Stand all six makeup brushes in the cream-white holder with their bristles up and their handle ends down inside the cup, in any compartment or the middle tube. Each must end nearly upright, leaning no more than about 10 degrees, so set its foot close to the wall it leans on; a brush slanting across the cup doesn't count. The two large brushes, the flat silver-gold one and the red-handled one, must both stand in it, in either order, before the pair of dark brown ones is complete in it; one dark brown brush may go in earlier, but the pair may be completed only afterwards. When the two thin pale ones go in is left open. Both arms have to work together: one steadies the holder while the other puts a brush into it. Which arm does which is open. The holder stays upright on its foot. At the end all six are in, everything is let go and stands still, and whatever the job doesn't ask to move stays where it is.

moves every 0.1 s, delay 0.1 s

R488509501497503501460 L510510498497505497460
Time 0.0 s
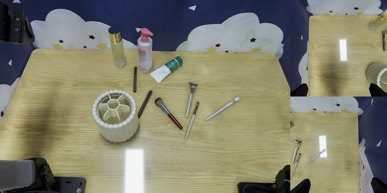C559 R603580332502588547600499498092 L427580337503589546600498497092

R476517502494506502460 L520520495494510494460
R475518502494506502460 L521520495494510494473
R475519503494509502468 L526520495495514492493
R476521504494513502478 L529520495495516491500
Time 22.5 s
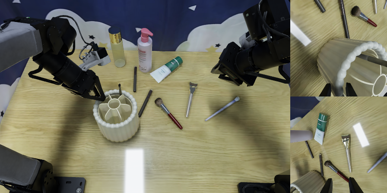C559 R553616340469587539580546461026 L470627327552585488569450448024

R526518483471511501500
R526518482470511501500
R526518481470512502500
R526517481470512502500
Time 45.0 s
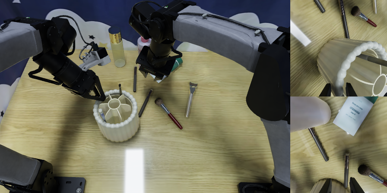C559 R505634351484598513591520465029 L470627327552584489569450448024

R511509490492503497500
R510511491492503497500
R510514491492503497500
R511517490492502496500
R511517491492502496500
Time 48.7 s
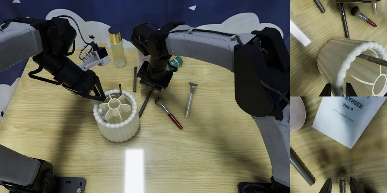C559 R506652351486599507591516461029 L470627327552584489569450448024

R501508498499499499500
R501506498
R500506498
R500505498
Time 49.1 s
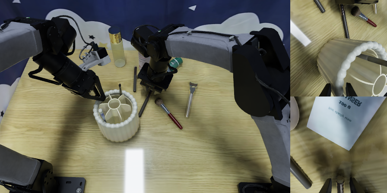C559 R506653350487599506591515461029 L470627327552584489569450448024

R499504499
R498503500
R498503500
R499503500
R499503500
R499503500
R500503499
R500503499
R500503499
R500503500
R500503500
R500503500
R500503500500499500495
R500503500500499500495
R500503500500499500492
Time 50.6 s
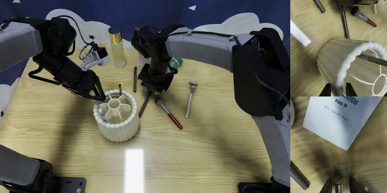C559 R507653350487599506591514461026 L470627327552584489569450448024

R499503501500499500492
R498503501500499500492
R497502502501499501492
R497502502501499501493
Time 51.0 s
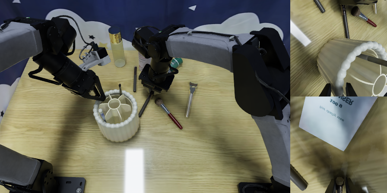C559 R507654350488599505591514461013 L470627327552584489569450448024

R498502501501499500494
R498502501501499500495
R498502501501499500495
R497502501500499501495
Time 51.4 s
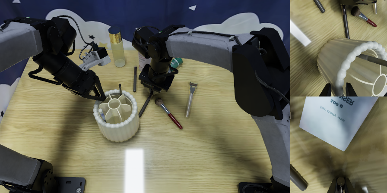C559 R507654350487599505591514461012 L470627327552584489569450448024

R498494501500499501506
R499486501
R502473499
R503459499
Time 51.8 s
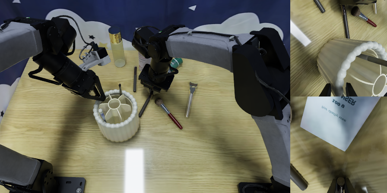C559 R507654350487599505591514462012 L470627327552584489569450448024

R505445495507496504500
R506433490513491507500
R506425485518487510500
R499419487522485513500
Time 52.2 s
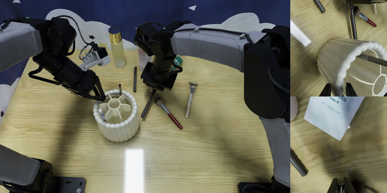C559 R510647346486599507593515466011 L470627327552584489569450448024

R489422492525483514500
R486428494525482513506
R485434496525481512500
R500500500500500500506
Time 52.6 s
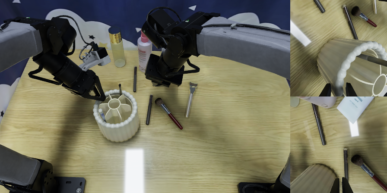C559 R508627340470593522594533490004 L470627327552584489569450448024

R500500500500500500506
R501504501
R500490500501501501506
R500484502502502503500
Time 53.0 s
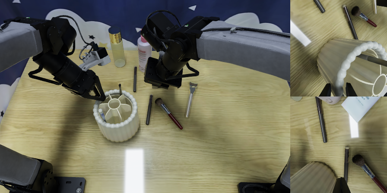C559 R508631340472594520595530491000 L470627327552584489569450448024

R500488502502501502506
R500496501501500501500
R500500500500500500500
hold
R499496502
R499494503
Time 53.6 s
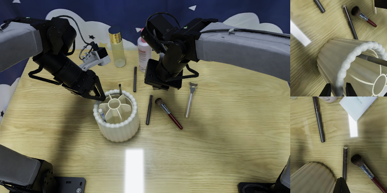C559 R508633339473594518595529490000 L470627327552584489569450448024

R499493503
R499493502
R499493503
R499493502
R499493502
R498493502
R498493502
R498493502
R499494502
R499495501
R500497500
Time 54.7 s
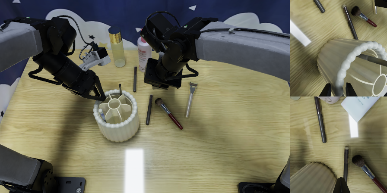C559 R507632340472594519595530491000 L470627327552584489569450448024

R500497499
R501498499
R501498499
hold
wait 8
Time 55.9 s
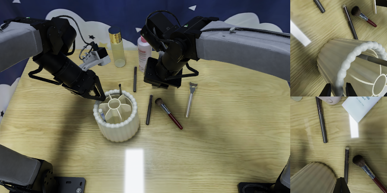C559 R507631340472594520595531491000 L470627327552584489569450448024

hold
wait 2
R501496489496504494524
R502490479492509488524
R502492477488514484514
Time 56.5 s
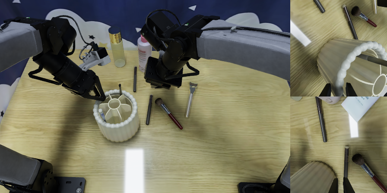C559 R507629339473594519595529490016 L470627327552584489569450448024

R505505478485517480500
R512534491482518478500
R517550500481517478500
R517546503485514482500
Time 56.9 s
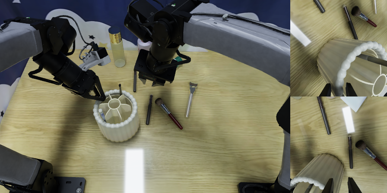C559 R504625336485598510595517475023 L470627327552584489569450448024

R513537507489510488500
R510527510492507492500
R506525512493505494500
R503527509492504495500
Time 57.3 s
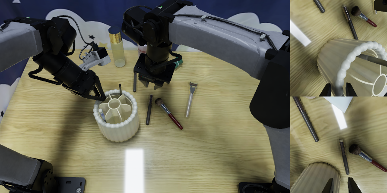C559 R505630340490599506594511469023 L470627327553584489569450448024

R503529504491502495500
R504529502491502495500
R503527501492501495500
R503526502492501496500
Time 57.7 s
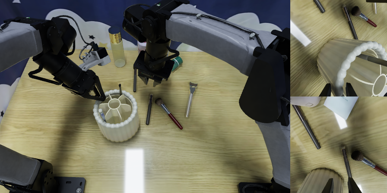C559 R505632344491599504593510466023 L470627327553584489569450448024

R502526502492501496500
R503526500492500495500
R504525497493500495500
R505523494493499495500
